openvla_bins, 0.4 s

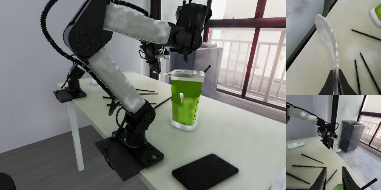R 140 -214 709, -4 -28 96, 99 -11 1, 27. L 101 -145 1118, 43 89 -14, -38 4 -92, 10. Camera 362, 0 -93 -36

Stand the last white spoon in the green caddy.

91 136 138 92 112 83 74 129 109 94 92 93 144 14
